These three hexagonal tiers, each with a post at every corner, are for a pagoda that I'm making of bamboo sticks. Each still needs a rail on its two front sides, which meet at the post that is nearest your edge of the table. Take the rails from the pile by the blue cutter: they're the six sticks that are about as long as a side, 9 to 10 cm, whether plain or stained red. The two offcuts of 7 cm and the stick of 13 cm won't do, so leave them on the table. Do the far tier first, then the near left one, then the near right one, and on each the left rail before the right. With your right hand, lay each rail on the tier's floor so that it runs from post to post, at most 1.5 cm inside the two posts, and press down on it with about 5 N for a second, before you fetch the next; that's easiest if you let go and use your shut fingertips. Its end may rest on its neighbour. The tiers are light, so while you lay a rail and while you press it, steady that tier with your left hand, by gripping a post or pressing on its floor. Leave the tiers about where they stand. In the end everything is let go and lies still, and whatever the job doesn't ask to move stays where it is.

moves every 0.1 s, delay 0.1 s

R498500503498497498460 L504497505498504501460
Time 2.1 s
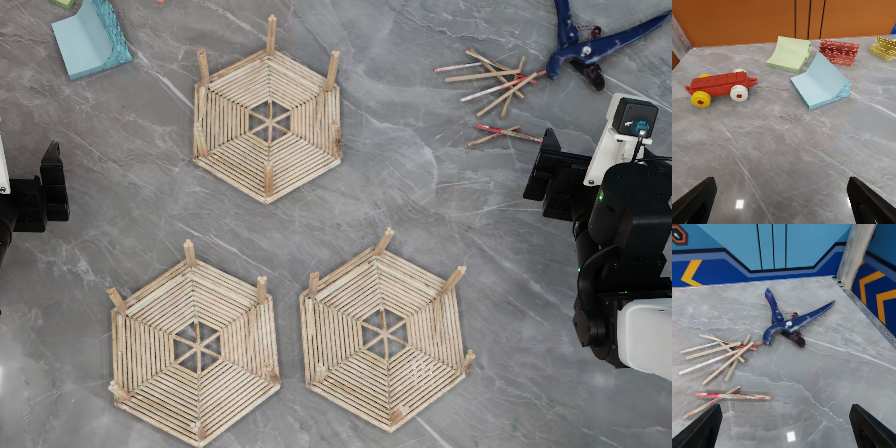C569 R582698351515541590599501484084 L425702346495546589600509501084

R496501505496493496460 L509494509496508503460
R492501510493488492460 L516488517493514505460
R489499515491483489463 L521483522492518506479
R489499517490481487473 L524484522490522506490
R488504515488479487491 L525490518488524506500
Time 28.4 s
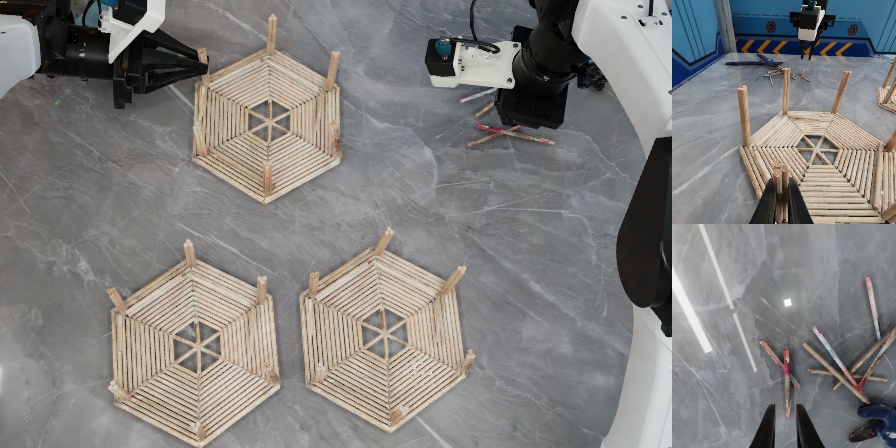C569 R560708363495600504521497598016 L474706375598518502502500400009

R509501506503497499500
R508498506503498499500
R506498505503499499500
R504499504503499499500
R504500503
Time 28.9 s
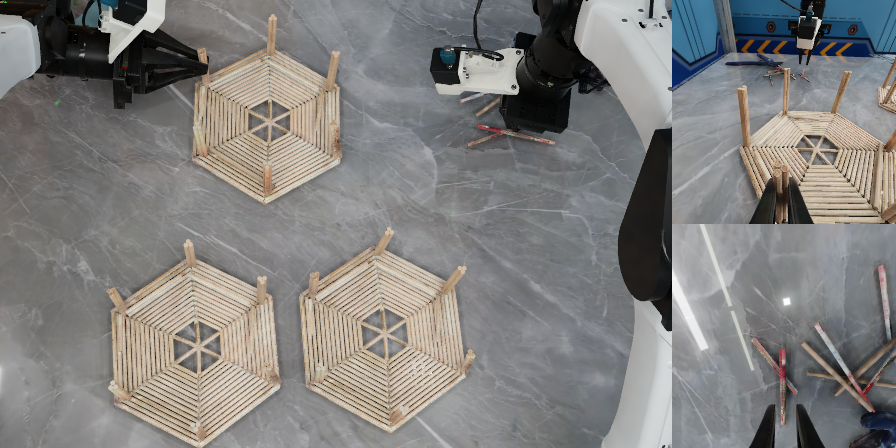C569 R562712364495600504519497598016 L474706375598518502502500400009

R504500503
R504497504
R504494504
R504492505
R504492504
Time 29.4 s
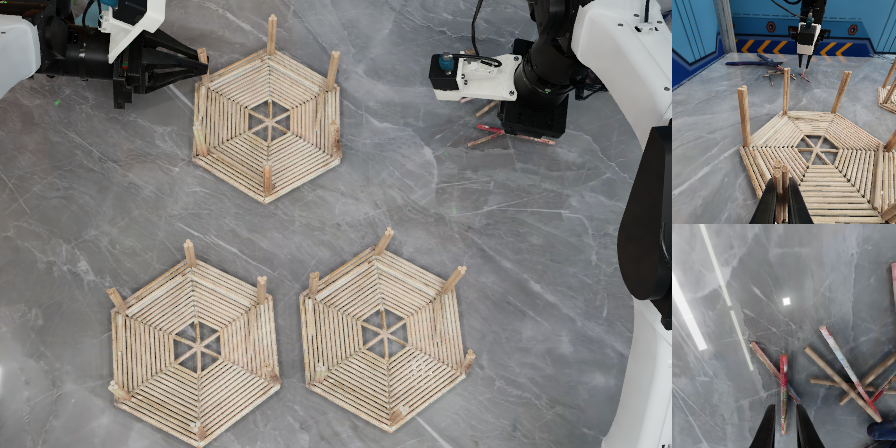C569 R562714364495600505519496598016 L474706375598518502502500400009

R503492503
R503492503
R503492503
R502492503
R501492502
R500492502
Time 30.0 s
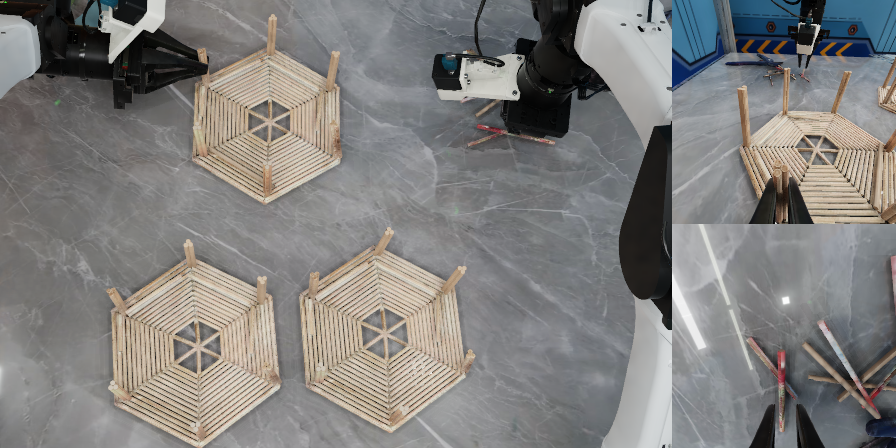C569 R563714364496600505518496598016 L474706375598518502502500400009

R499493502
R499493502
R499493502
R499493502
R499494502
R499496502
R499499501
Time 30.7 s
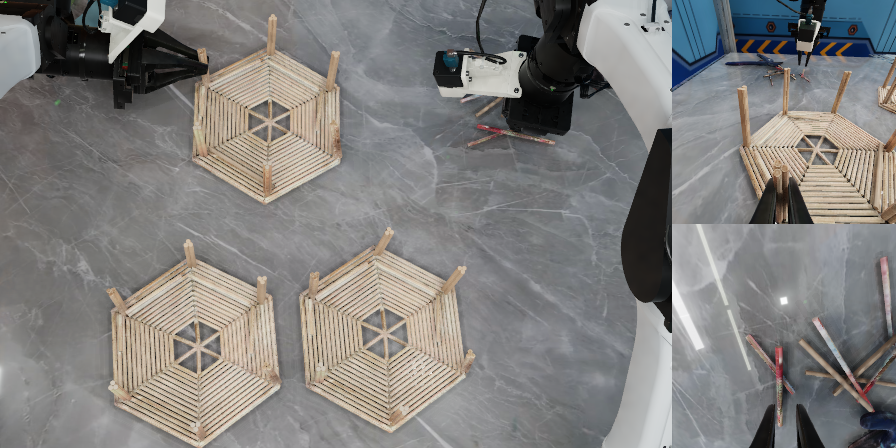C569 R563712365496600507518494598016 L474706375598518502502500400009

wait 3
R501504499498500500500
R502508498497500500500
R501512497496500499500
R502518494494500499500
R502521493493500499500
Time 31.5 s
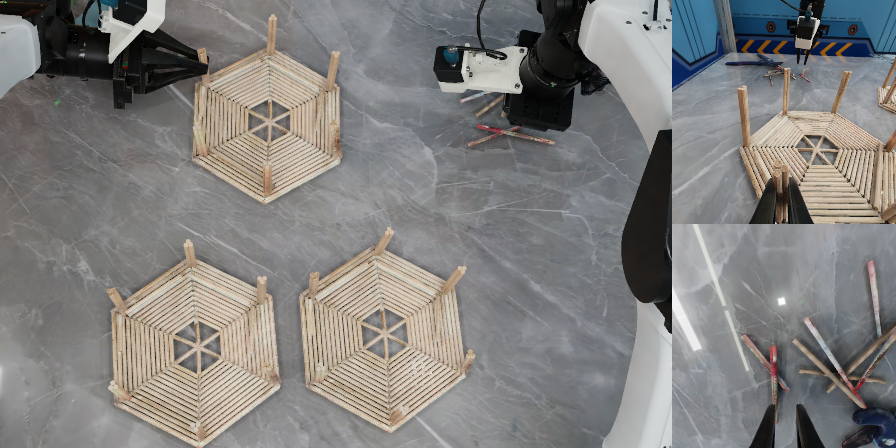C569 R563711366496600508518493598016 L474706375598518502502500400009

R502524492493500499500
R501524492493500499500
R501524491492500499500
R501526490492500500500
R501526490492500500500
R501525490492500500500
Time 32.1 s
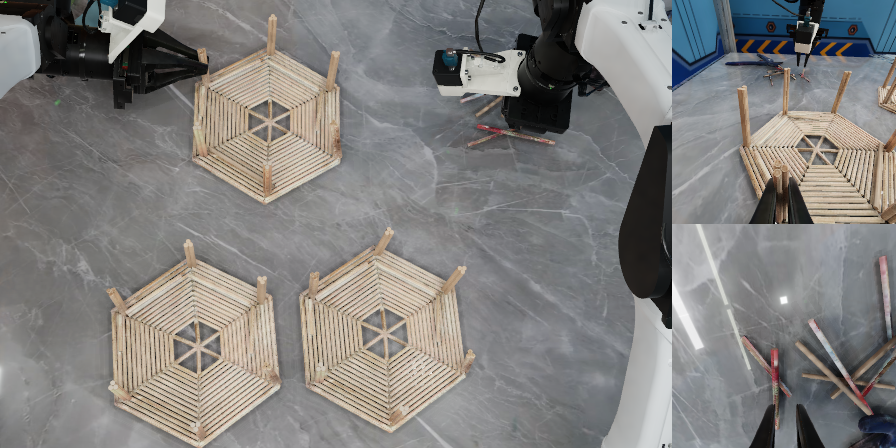C569 R563714365496600505518495598016 L474706375598518502502500400009

R501522491493500500500
R501519492494500500500
R501518492494500500500
R501518492494500500500
R501518492494500500500
R501518492494500500500
R501518492494500500495
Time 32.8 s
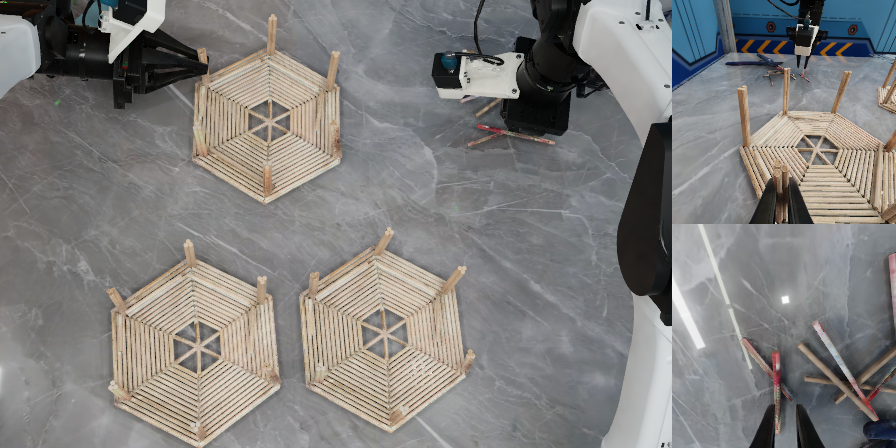C569 R563715365497600505518496598017 L474706375598518502502500400009

R501516493495500500495
R501511494496500500495
R501505495498500500495
R501502496498500500495
R500501497499500500495
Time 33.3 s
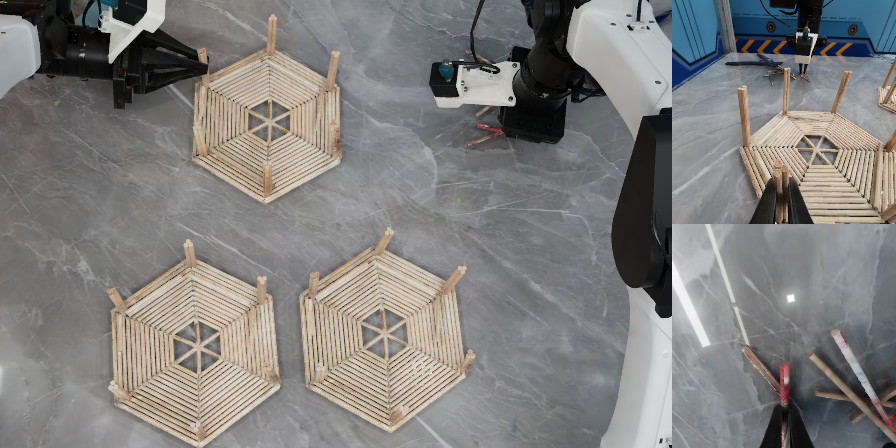C569 R563719364497600501518500598004 L474706375598518502502500400009

R500501498
R501501498
R500501498
R500501498
R500500498499500500508
R500501498
R500501498
R500501498
R500500498
R500500498
R500500498
R500500498
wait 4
R500494500501500500500
R500487502503500500500
R500478504505500501500
R500468506508500501500
R499454508509500501500
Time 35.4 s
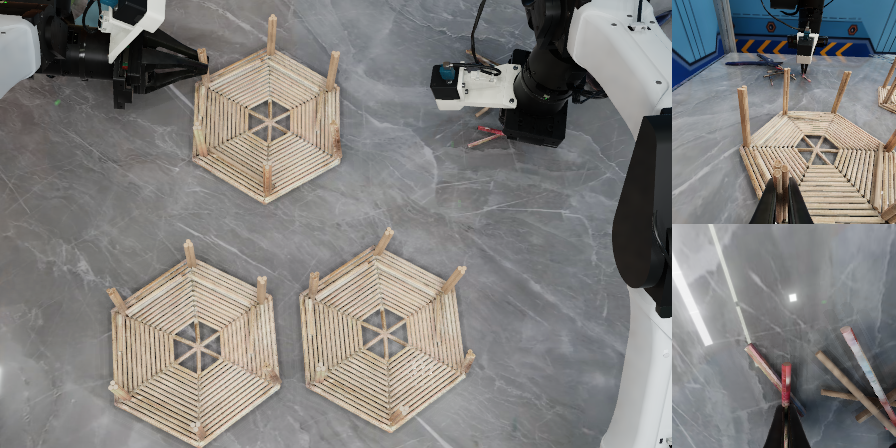C569 R564718361497600498518502598004 L474706375598518502502500400009

R497440513511499501500
R487436514511497501500
R479438513512494501500
R467449506511490501500
R458458502510487501500
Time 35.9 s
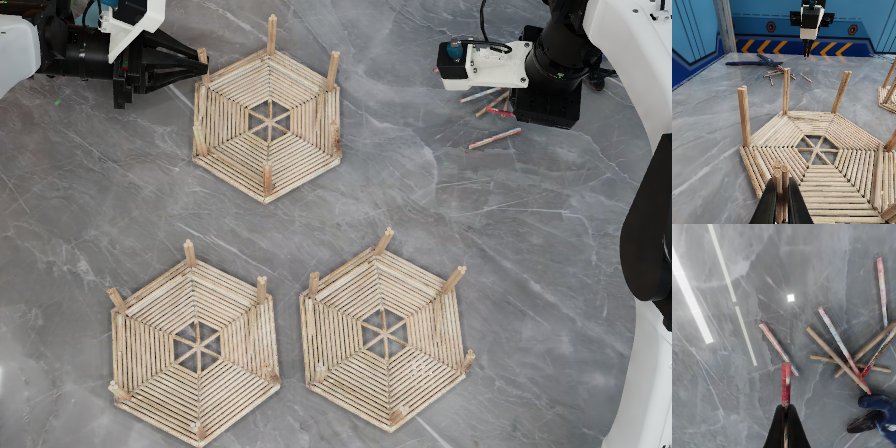C569 R559704361497600501513499599004 L474706375598518502502500400009

R453463503511486501500
R453464506512486502500
R455462508513487502500
R455460509514487503500
R454460509514487503500
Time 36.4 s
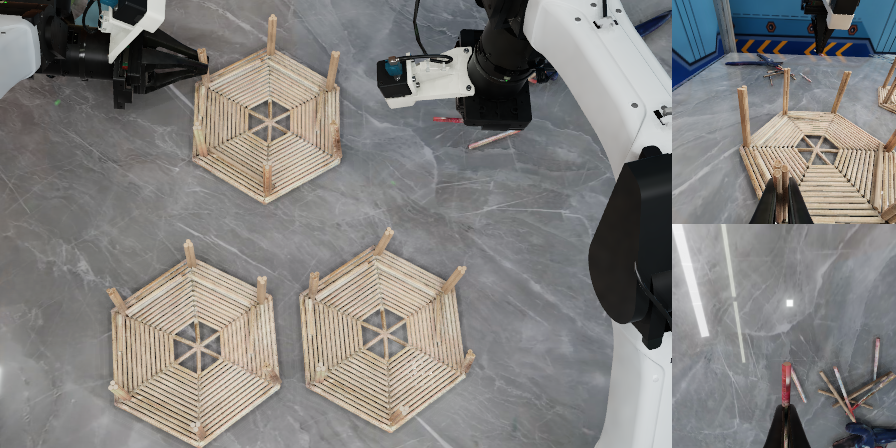C569 R543699357497600501497498600004 L474706375598518502502500400009

R453461507513486503500
R453462507513486503500
R453464506512486503500
R454470505511486503500
R454475504510486502500
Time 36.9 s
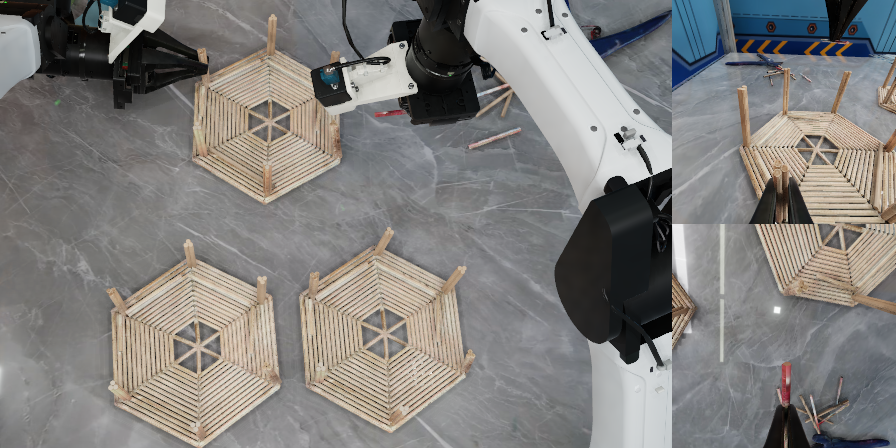C569 R524688354493599509477490597004 L474706375598518502502500400009

R453483503508486502500
R453488503508486501500
R452490503508486501500
R452490503508486501500
R455497504507487500500
